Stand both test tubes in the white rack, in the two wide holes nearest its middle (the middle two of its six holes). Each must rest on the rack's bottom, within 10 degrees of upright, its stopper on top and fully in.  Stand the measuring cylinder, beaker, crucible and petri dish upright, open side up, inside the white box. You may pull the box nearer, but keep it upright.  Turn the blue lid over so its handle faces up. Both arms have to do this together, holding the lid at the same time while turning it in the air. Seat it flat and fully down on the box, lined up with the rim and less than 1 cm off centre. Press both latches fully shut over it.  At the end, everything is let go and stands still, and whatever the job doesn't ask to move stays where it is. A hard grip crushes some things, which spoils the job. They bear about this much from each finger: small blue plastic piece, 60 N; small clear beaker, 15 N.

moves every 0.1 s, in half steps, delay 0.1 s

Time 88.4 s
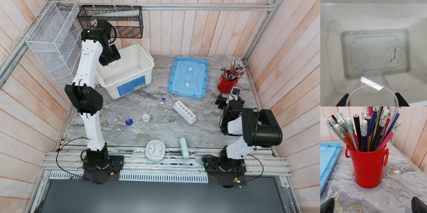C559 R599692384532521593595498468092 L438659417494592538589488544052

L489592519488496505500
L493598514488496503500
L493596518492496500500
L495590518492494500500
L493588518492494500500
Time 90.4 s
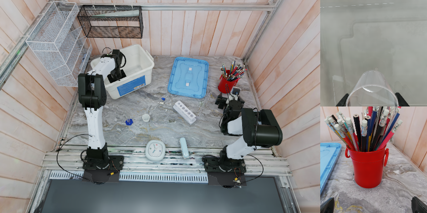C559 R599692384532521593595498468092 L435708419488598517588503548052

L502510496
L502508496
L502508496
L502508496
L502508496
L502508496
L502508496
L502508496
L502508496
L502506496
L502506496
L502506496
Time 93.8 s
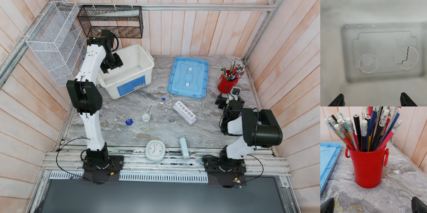C559 R599692384532521593595498468092 L436671417493594533588491546066

L565438408513534519500
L579462412515534517500
L576478414517530513500
L572482420520526509500
L570488418520524507505
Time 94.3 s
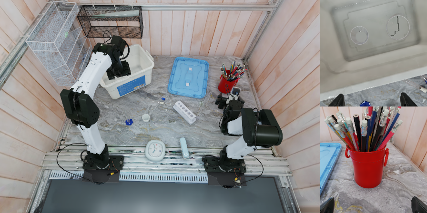C559 R599692384532521593595498468092 L453669396493594533597499524066

L570492418520524505505
L570498420518522503500
L570504420518520501500
L568512420518520501500
L566518420516520499500
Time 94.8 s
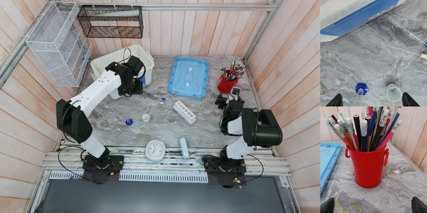C559 R599692384532521593595498468092 L468678375496595532600504502071

L562524425518520497505
L558528431518520493505
L549540441515522489500
L544546452511526483500
L531546484511516485500
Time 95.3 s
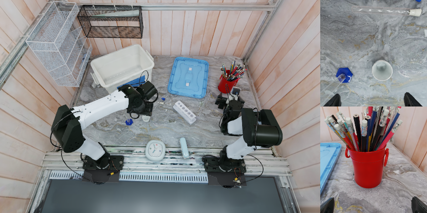C559 R599692384532521593595498468092 L477693356500595531598506483075

L529542511511510485500
L529520526513506485500
L525510527513504487500
L521496521512502491500
L513488517512500495500
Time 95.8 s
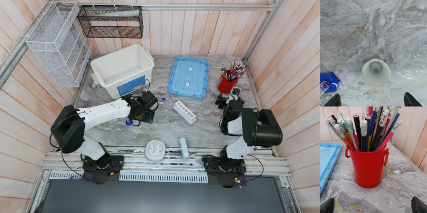C559 R599692384532521593595498468092 L479702356504595532598503479075

L509484514510500495500
L507484512510500497500
L507484512510500497500
L507484512508500498500
L505484512508500498500
L505484512508500498500
L505484512508500498500
L505484512508500498500
L505484512508500498500
L505484512508500498500
L505484510508500498500
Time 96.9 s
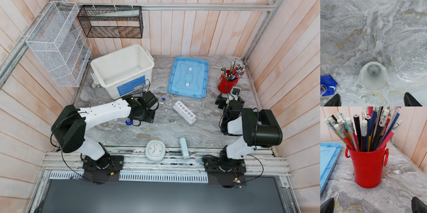C559 R599692384532521593595498468092 L480702356505594532598502479075

L505484510508500498500
L504486508506500498500
L504486506
L504486504
L504486504
L504486504
L504486504
L504486504
L504488504
L504488504
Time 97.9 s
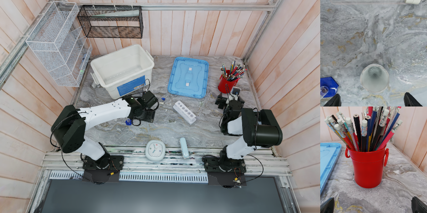C559 R599692384532521593595498468092 L480701357505594534598503480075

L504492504
L504492504
L504492504
L504494502
L504494502
L504494502
L504494504
L504494504
L504494504
L504494502
L502494502
L502496502
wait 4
L500508504
L500520506
L502534508
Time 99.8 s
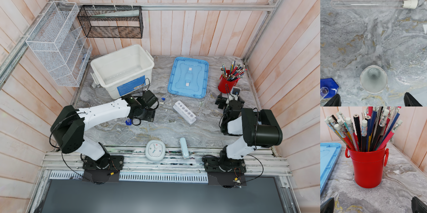C559 R599692384532521593595498468092 L481700358506593536598501479075

L500546506
L494554504496502502500
L492556500494502504500
L492552500494502504500
L496548498494502504500
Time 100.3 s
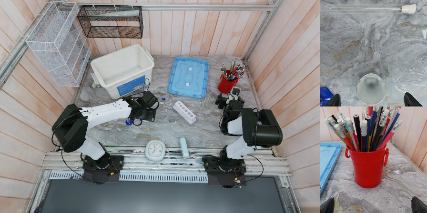C559 R599692384532521593595498468092 L482703360508592538598500479075

L494548496492500504500
L492542494492500504500
L492542492492500504500
L489542491492500504500
L487542491492500504500
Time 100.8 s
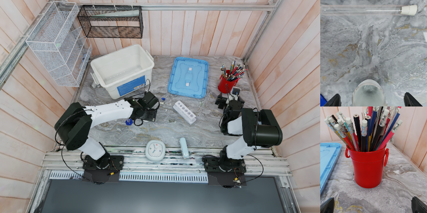C559 R599692384532521593595498468092 L483706361509592539598500479075

L487538491492498506500
L487534491492498506495
L487532489492498506495
L487528491492498504492
L487528491492498504492
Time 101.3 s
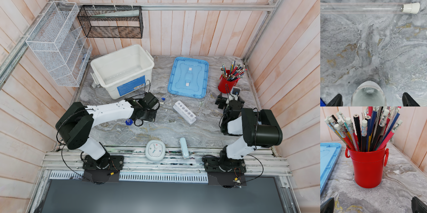C559 R599692384532521593595498468092 L483707361508592539598500479069

L487528491494500504492
L487528489492500504492
L487528489492498504492
L487528489492498506492
L487528489492498506492
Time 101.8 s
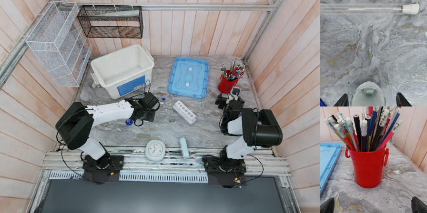C559 R599692384532521593595498468092 L483707362509592539598500479055

L487528489492498506492
L487528489492500506492
L487528489492500506492
L487528487492500504492
L489528487492500504492
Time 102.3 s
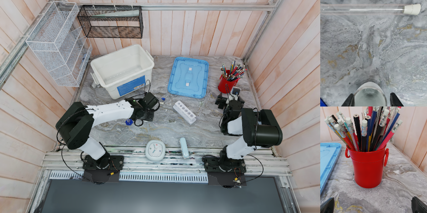C559 R599692384532521593595498468092 L482707362508592539598501479039

L489528487492500504492
L489528487490500503492
L489526487490500503492
L489526487490500505492
L489526485490500505492
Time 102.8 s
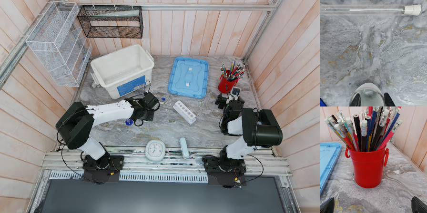C559 R599692384532521593595498468092 L482707362508592540598501479026

L489526485492500504492
L489526485490500505492
L489526485490500505492
L489526485490500505493
L489526485490500505495
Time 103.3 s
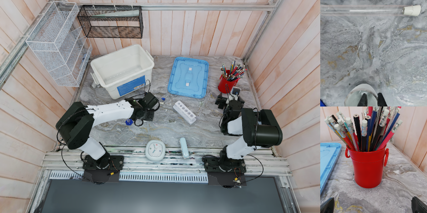C559 R599692384532521593595498468092 L483707362508591540598501479011

L489526485490500505495
L487526485490500505495
L483526483490500507500
L483522483492500506500
L481522483490500509500
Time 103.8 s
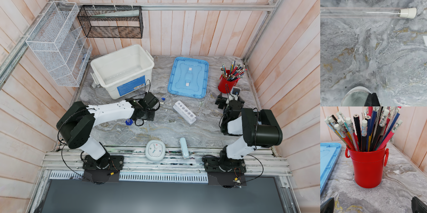C559 R599692384532521593595498468092 L484708363510591540598498479000

L479522483490500509500
L479520481490500509500
L479520481490500509500
L479520481490500509500
L479520481490500509500
L479520481490500509500
L479520481490500509500
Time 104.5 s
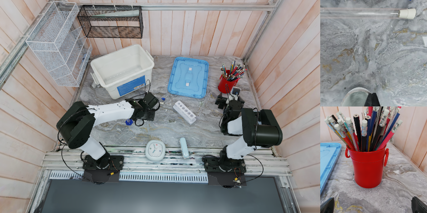C559 R599692384532521593595498468092 L483709362509592539598499479000

L496502496
L517484513506500494500
L521480517508500492500
L521480519508500492500
L523478519510500491500
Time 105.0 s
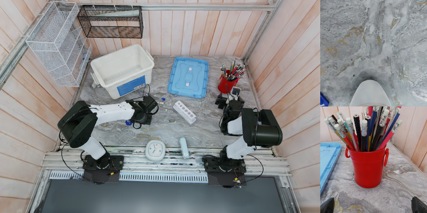C559 R599692384532521593595498468092 L478713358502595532598505479000

L523478521509500489500
L523478521509500489500
L525478521509500489500
L519472519508500492500
L515466515506500494500
L515454519508500492500
L519442525509502489500
L526434529513502485500
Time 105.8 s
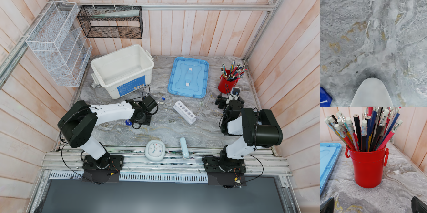C559 R599692384532521593595498468092 L476713356499596529598507479000

L530432530513502485500
L530428528515502483500
L527424527513502485500
L523422523513502485500
L523420523513502485500
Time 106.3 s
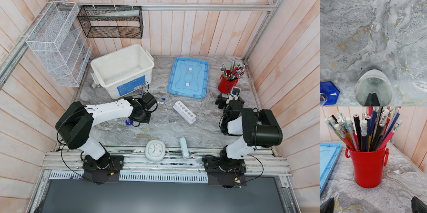C559 R599692384532521593595498468092 L476708357500596529598506479000

L519434521515488489510
L517448521516474493510
L517454521518460493519
L515458521518450495512
L515462519518446495517
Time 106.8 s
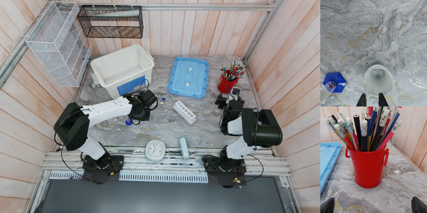C559 R599692384532521593595498468092 L475703357496595530599507490018

L513462519518444495511
L511462517518442495517
L511462517518442495512
L511464515518442495517
L509466514518444497511
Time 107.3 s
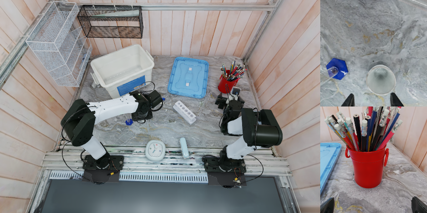C559 R599692384532521593595498468092 L475702357484595528597510522045

L509466510518444497517
L507466510516444497512
L506468508516448497515
L506468508516452497509
L506472508514462499507
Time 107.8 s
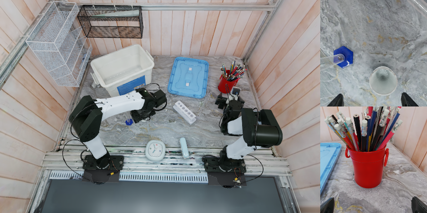C559 R599692384532521593595498468092 L474700356473593523583510555072

L508472508514472499500
L515478511514482495500
L519482515514490491500
L525486519513496489500
L529490520513498487500
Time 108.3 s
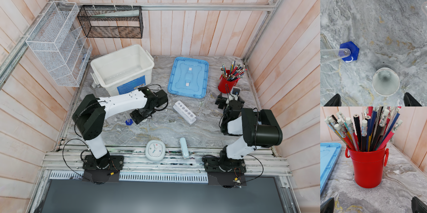C559 R599692384532521593595498468092 L474700356470593521576509565075

L529488520513500489500
L525488517511500489500
L521488515512500491500
L519488513510500493500
L519488513510500493500
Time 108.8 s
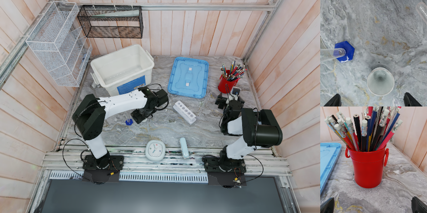C559 R599692384532521593595498468092 L475700357472593523576506565075

L517488511510500493500
L517488511510500493500
L517488511510500493500
L517488511510500493500
L517488511510500493500
L515488509508500496500
L513488509508500496500
L512488507508500496500
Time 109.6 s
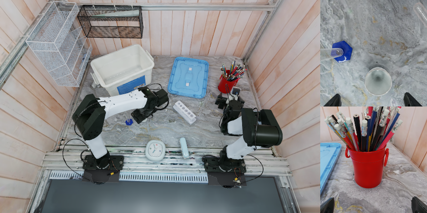C559 R599692384532521593595498468092 L476700357473593524576505565075

L512488507508500496500
L512488507508500496500
L512488507508500496500
L512488507508500496500
L511488509508500496500
L509488510506500498500
L506488508
L506488508
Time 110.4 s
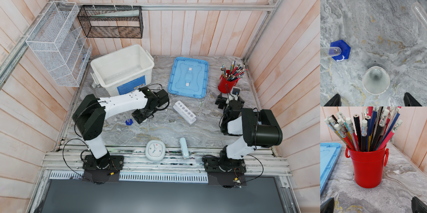C559 R599692384532521593595498468092 L477700358474593525576504565075

L506488508
L504488508
L504488508
L504488508
L504488508
L504488508
L504490506
L502492504
L500496502
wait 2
L498506500
L498514500
L496530502
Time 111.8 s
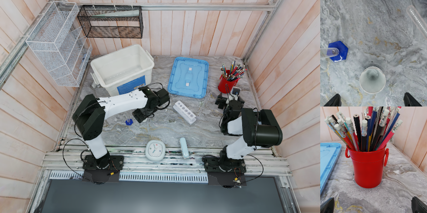C559 R599692384532521593595498468092 L477699359475593527576502566075

L492542502500502500500
L490542501
L490540503
L494538506
L492540504
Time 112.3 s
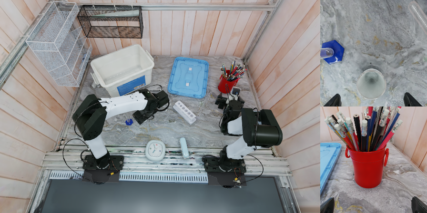C559 R599692384532521593595498468092 L478703359476593528576500565075

L488540505496502504500
L486540505496502504500
L486538505496502504500
L486534503496502504500
L488530501496502504500
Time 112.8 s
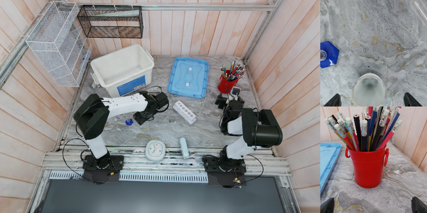C559 R599692384532521593595498468092 L478707360477593528576499565075

L486530501496502504500
L488526499496502504500
L488524497496500504500
L488522497496500506500
L488522497494500506500
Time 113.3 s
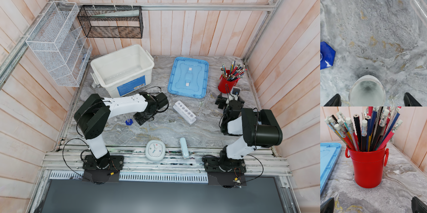C559 R599692384532521593595498468092 L478708360478593529576498565075

L488520495494500506500
L488518495496500504500
L488516497
L488516497496500504500
L488516497496500504500
L488516495496500504500
L488516497496500504500
L488516495496500504500
L488516495496500504500
L488516497496500504500
L488516497496500504500
L484520497496502504500
L478522497
L476524497
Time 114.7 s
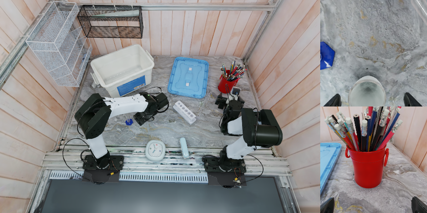C559 R599692384532521593595498468092 L478709360477593529576499565075

L478520497
L484518497
L488518497
L488516497
L490512497
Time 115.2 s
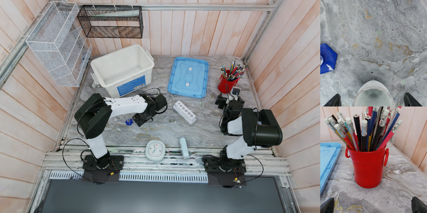C559 R599692384532521593595498468092 L476711360476593528576500565075

L490512497
L488510497
L488510497
L488510497
L488510497
L488512497
L490510497
L494506498
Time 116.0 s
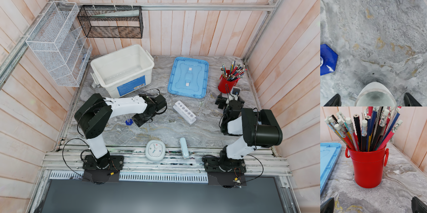C559 R599692384532521593595498468092 L475712359476593528577501564075

L496504500
L496502500
L496502498
L496502498
L496502498
L496502498
L496502498
L496502498
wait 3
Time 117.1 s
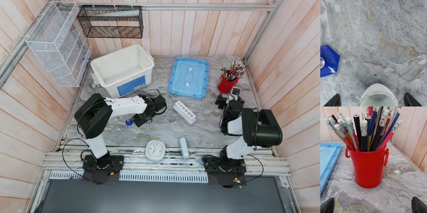C559 R599692384532521593595498468092 L474713359475593527577502564075

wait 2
L506494504500498500495
L512490503500498500495
L512490503500498500492
L512492503500498500492
L508496502498498500492
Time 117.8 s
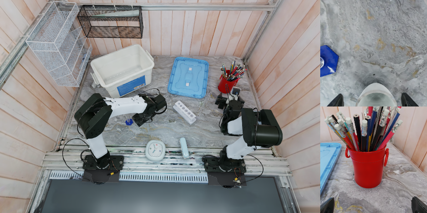C559 R599692384532521593595498468092 L475712360476593528577501564065

L506498500498498502492
L508498500498498502492
L508498500498498500492
L508498500498498500492
L506500500498498500492
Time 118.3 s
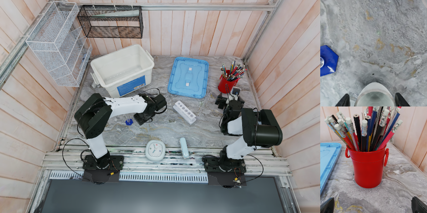C559 R599692384532521593595498468092 L475711360476593528577501564050

L506500500498498500492
L506500500498498500492
L506500500498498500492
L506500500498498500495
L506500500498498500495
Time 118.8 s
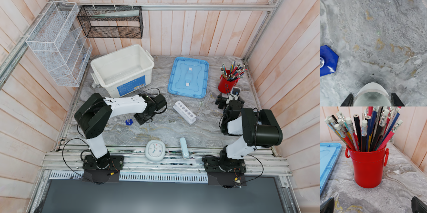C559 R599692384532521593595498468092 L475711360476593528577501564044

L506502500498498500506
L504502498
L502502496
L502502496
L502502496
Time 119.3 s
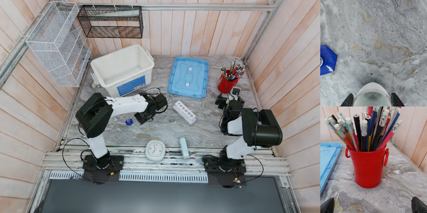C559 R599692384532521593595498468092 L476711360475593527576501565044

L502502496
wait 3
L498478496
L496456496
L496426498500500500500
L496402500504502500500
L489378511508516504500
L479366519513532511500
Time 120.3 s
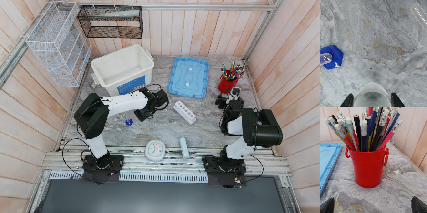C559 R599692384532521593595498468092 L477702361475593527576502565044

L466366538515544517500
L457370554517552521500
L456376578519554517500
L463380596521558511500
L468388608522562509500
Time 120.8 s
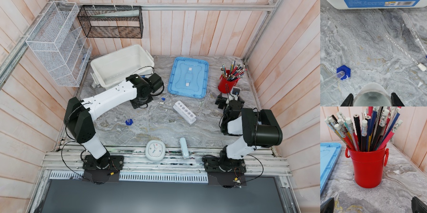C559 R599692384532521593595498468092 L473679370480590538589500546044

L472394616522564509500
L472402620520566509500
L477406627520568507500
L475420632519568509500
L475430636519568509500
